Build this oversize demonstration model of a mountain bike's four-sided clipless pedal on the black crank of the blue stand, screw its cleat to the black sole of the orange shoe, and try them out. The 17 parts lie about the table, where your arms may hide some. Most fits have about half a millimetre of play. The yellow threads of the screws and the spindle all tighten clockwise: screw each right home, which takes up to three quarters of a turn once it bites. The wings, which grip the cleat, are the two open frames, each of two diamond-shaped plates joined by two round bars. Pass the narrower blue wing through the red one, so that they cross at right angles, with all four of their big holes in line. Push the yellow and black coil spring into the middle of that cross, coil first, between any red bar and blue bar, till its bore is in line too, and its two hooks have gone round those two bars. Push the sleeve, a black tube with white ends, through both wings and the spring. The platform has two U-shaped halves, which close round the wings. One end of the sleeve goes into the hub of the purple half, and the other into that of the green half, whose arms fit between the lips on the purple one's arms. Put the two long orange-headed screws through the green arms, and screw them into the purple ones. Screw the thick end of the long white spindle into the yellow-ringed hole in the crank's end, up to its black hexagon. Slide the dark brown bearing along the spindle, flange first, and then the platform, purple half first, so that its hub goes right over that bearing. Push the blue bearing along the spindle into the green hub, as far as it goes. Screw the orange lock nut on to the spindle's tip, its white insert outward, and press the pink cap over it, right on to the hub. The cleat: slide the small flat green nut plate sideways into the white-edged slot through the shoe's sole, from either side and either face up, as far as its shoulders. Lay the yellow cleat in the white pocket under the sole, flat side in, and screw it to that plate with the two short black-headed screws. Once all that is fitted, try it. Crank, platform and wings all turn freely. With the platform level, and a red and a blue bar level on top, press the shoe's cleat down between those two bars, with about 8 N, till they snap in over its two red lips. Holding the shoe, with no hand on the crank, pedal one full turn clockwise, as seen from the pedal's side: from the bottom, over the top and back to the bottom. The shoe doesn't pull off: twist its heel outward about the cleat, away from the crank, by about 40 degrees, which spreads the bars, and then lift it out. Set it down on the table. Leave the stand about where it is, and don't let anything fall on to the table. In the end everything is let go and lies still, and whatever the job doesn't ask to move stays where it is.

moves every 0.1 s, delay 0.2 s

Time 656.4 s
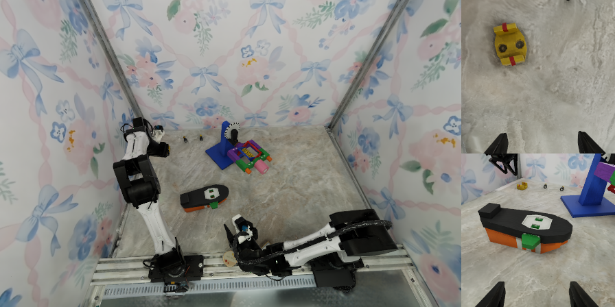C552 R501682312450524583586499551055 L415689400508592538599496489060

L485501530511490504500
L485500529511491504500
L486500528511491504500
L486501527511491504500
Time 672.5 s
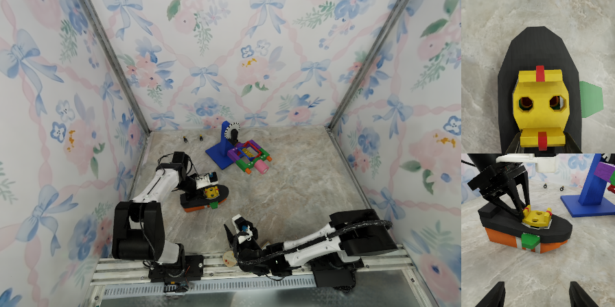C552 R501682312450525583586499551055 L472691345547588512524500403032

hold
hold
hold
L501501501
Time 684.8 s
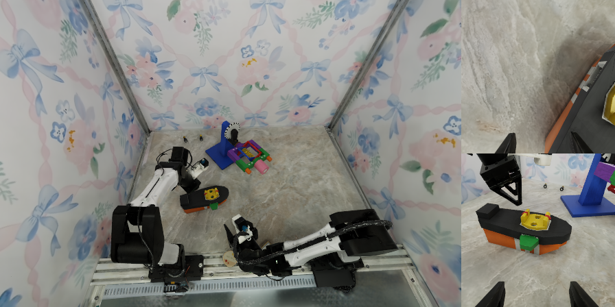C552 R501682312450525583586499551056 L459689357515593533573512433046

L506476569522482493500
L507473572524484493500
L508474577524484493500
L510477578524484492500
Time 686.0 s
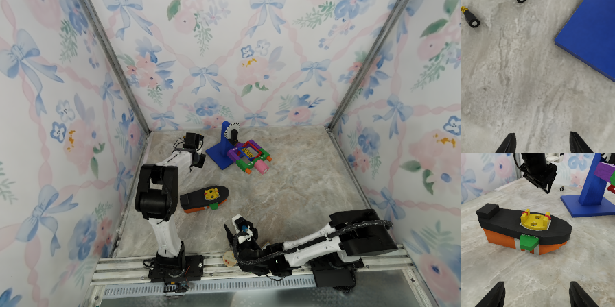C552 R501682312450525583586499551056 L457697397494583555596519481046

L513481566527485488500
L513481562526486488500
L513480560526487488500
L512477551524490490500
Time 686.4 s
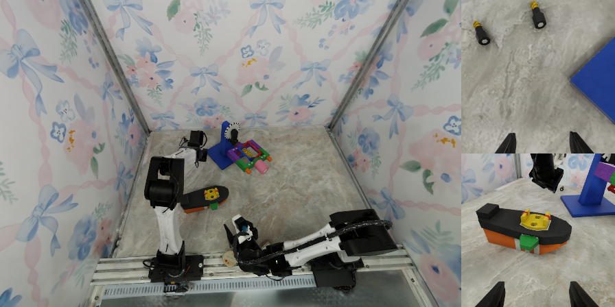C552 R501682312450525583586499551056 L457701410489578562599517497046

L512475545523491490500
L512474542522492491500
L512475542522493491500
L512477539521494491500
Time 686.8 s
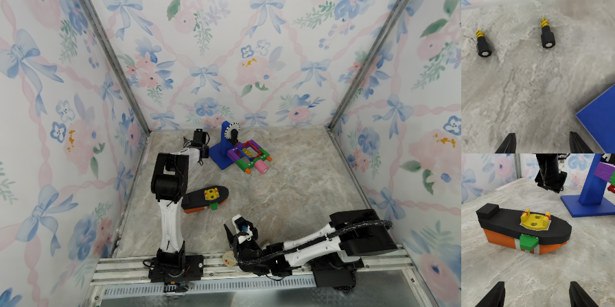C552 R501682312450525583586499551056 L457704417485573567599513508046

L512477536520495492500
L512476534519496492500
L513474534519496492500
L513475534519496492500
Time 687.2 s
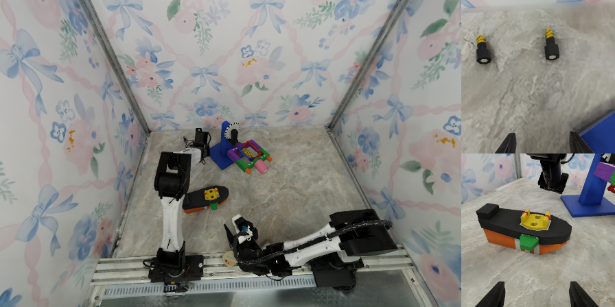C552 R501682312450525583586499551056 L458706422483570569598510515046

L513475532519497493500
L512475529518498494500
L511474526517499495500
L511472525516500495500
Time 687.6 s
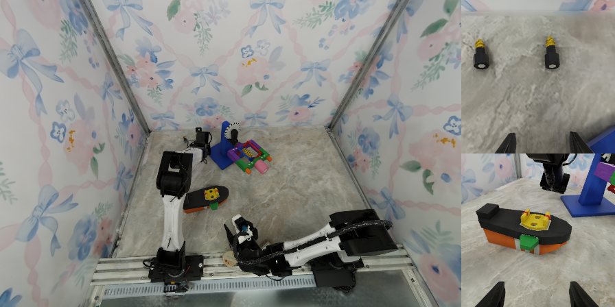C552 R501682312450525583586499551056 L458707424481568571598507519046

L511473525516500495500
L511473524515500495500
L510474522514500495500
L508478518512500496500
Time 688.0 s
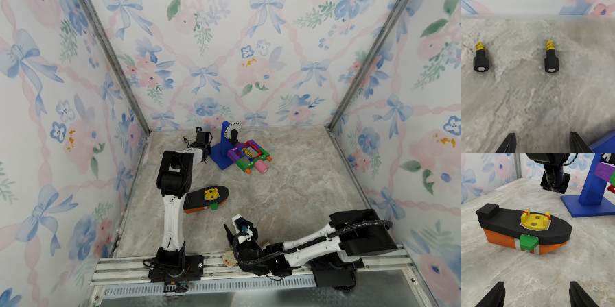C552 R501682312450525583586499551056 L458706426481566573598506520046

L505483514510500497500
L503489510507500498500
L502492507505500499500
L501495504503501499500
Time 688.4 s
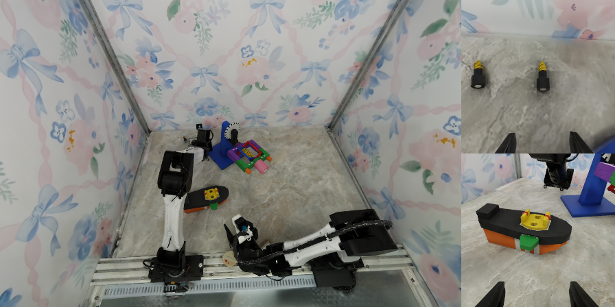C552 R501682312450525583586499551056 L460702430483561578598502520046

L501497502
hold
hold
hold
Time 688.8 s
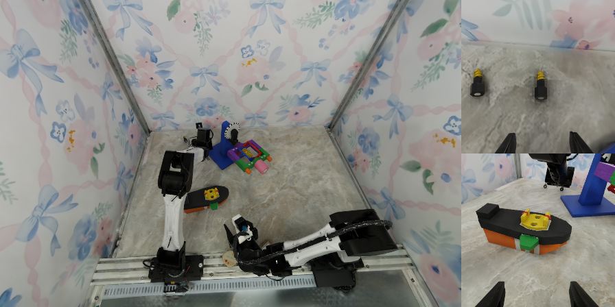C552 R501682312450525583586499551056 L460700431483557580598500520046

hold
hold
hold
L499501499
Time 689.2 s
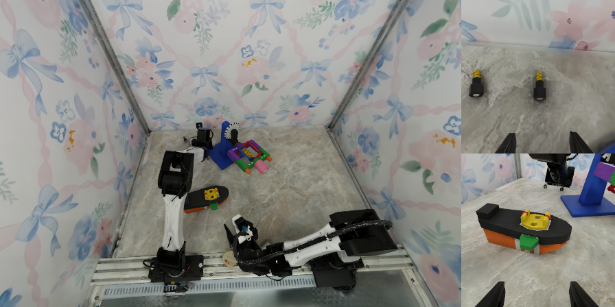C552 R501682312450525583586499551056 L461700431484557580598500520046

L499501499
L499501499
hold
L496509510
L493516520
L495516519499499500500
L491518517
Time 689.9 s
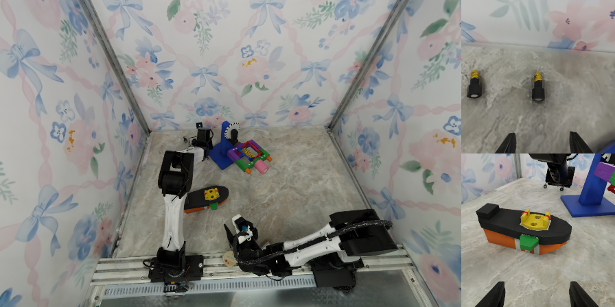C552 R501682312450525583586499551056 L461701433485557581598499519046

L490515515
L492508514
L493508512
L493510510
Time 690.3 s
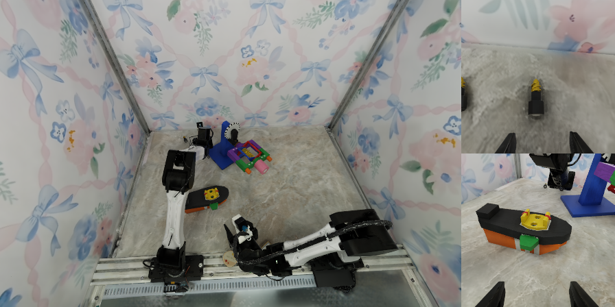C552 R501682312450525583586499551056 L460706439484558580598499520046

L494508508
L493510508
L493510507
L493509509
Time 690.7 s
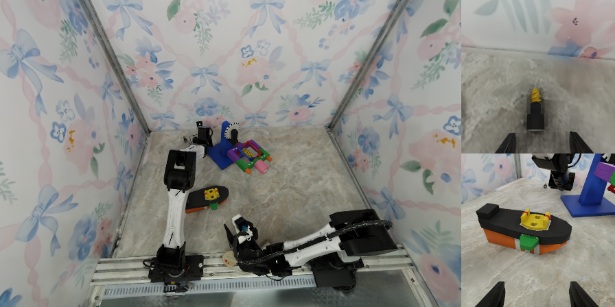C552 R501682312450525583586499551056 L460707442484557580598499520046

L494507506
L494507506
L494507506
L493508508
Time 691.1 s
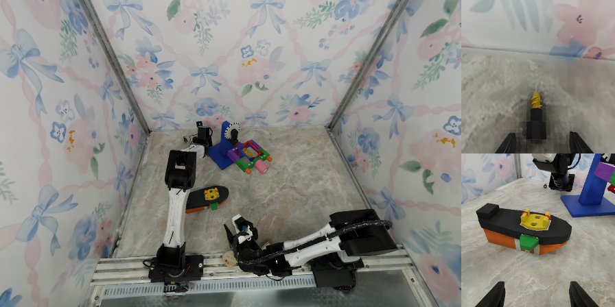C552 R501682312450525583586499551056 L459709444484558580598499520046

L493509506
L493508504
L494506502
L495504501
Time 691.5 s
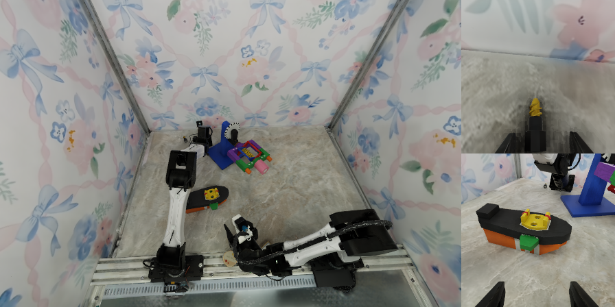C552 R501682312450525583586499551056 L459710446484557580598499520046

L494503501
L495503501
L495503501
L495503501
L496502501
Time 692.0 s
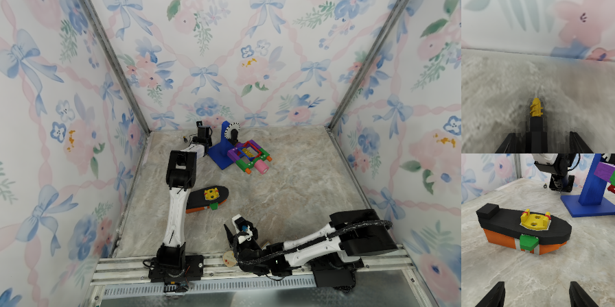C552 R501682312450525583586499551056 L459711446484558580598499520046

L498502500
hold
hold
hold
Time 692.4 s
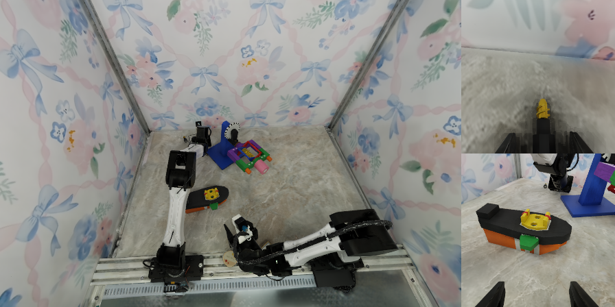C552 R501682312450525583586499551056 L457712446484558580598500520046

L501499500501500500460
L501500500501500500460
L501500500501500500475
L501500500501500500485
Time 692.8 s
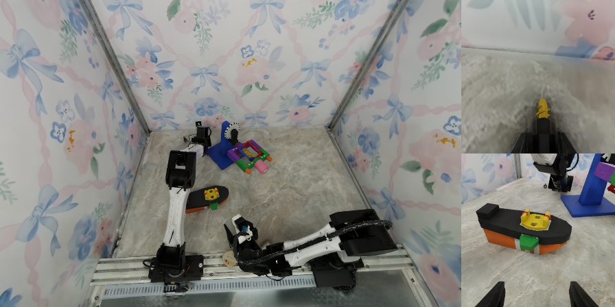C552 R501682312450525583586499551056 L457712446484558580598500520021

L501500500501500500485
L501500500500500500485
hold
hold
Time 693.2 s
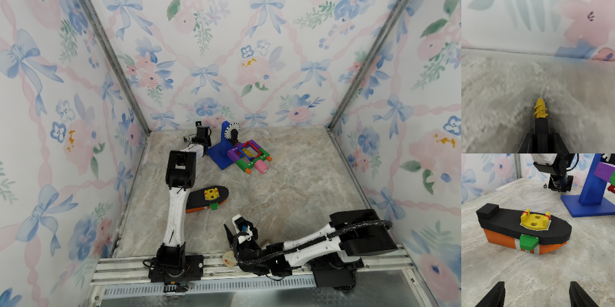C552 R501682312450525583586499551056 L457711446484558580598500520016

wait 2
L502485494498500497490
L503468489495500494490
L506466478490499489490
L509464469487499484490
L510467463486497480490
L511475459484496479490
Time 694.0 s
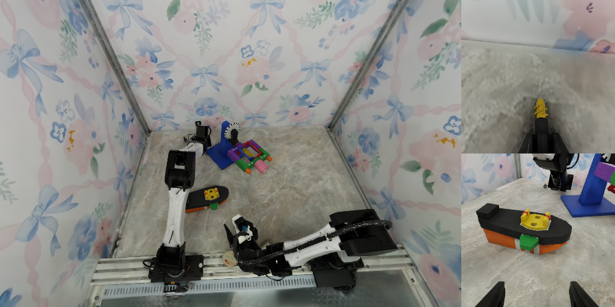C552 R501682312450525583586499551056 L458710443486564576598497520016

L510484455482495478490
L509489452481494478490
L508488449480492479490
L507483449481491479490
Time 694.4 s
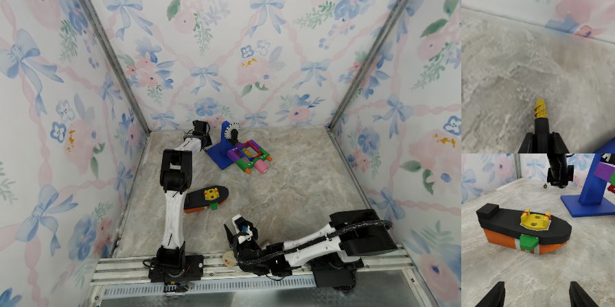C552 R501682312450525583586499551056 L462705433497575566595482524016

L507479449481490480490
L507477448481489480490
L506477447481489481490
L506479444480488482490
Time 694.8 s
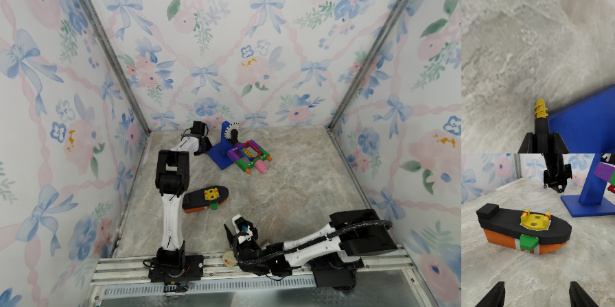C552 R501682312450525583586499551056 L466704419508586551589470535016

L506479443479488483490
L506477443479487483490
L504480457484490487490
L504480455483489488490
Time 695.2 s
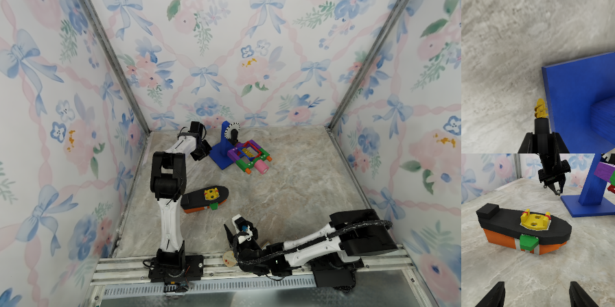C552 R501682312450525583586499551056 L469701406518591537579464549016

L504479453482488488490
L503481459485490490490
L503477456484490490490
L504475453483488489490
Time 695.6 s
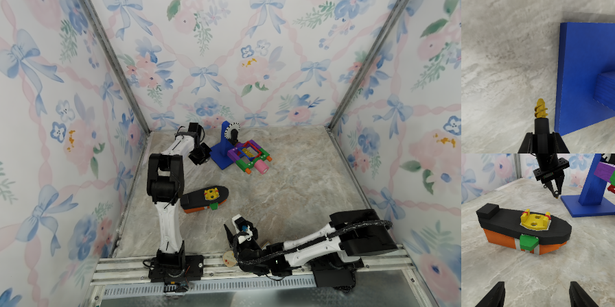C552 R501682312450525583586499551056 L471698395525593525571464561016

L503479458485490491490
L503477454483489490490
L504475452481488490490
L503478458484490491490
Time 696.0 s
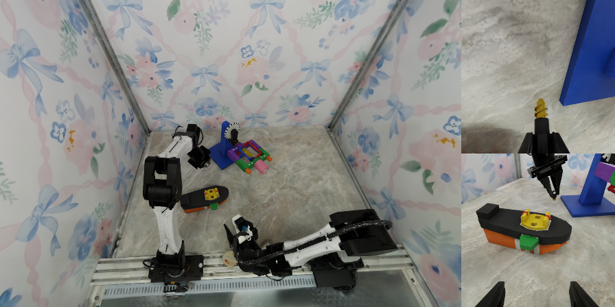C552 R501682312450525583586499551056 L473694386532593516563467571016

L504476454482488491490
L505475450480487491490
L503478457483489492490
L504475453481488492490
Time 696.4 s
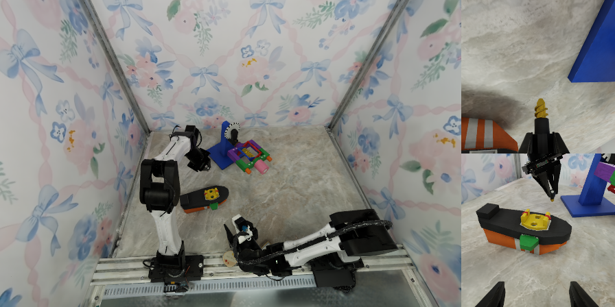C552 R501682312450525583586499551056 L475691377538592508554471579016

L504474450479487492490
L503478456482489493490
L504477456482489493490
L504477457482489493490
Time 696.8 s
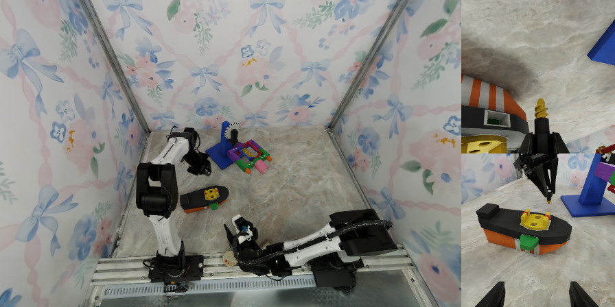C552 R501682312450525583586499551056 L477687368544590499545479587016

L504477457481488494490
L502480465485491495490
L502481468486491496490
L501483469486492496490
